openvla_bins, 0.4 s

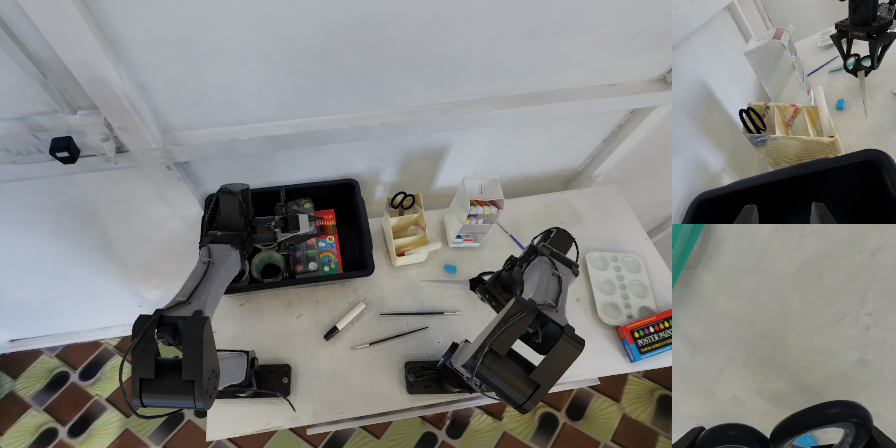R 382 152 869, -2 29 96, -75 62 -21, 79. L -38 6 783, 96 -7 26, 10 99 -11, 29. Camera 900, -2 -49 -87

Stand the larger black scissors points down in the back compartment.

111 102 115 152 129 74 108 128 128 128 128 128 128 81
